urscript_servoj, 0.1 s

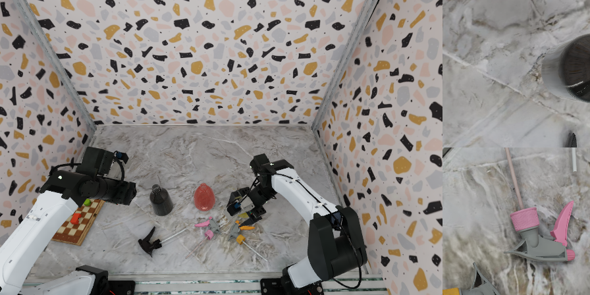R joints 18 87 63 -68 -41 -109, 201 -124 129, -22 61 -76, 83 52 18, 70. L joints -13 66 64 -62 0 0, 258 241 197, 44 -10 -89, -24 -97 0, 69. Camera -129 -60 874, 65 -2 -76, -2 -100 1
servoj([0.3100, 1.5211, 1.0985, -1.1864, -0.7105, -1.8938]) # right
rq_move(61) # right
servoj([-0.2316, 1.1501, 1.1239, -1.0837, -0.0075, -0.0016]) # left
rq_move(62) # left

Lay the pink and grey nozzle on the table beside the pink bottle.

servoj([0.0722, 1.4045, 1.0208, -1.3335, -0.6953, -1.9848]) # right
rq_move(60) # right
rq_move(61) # left
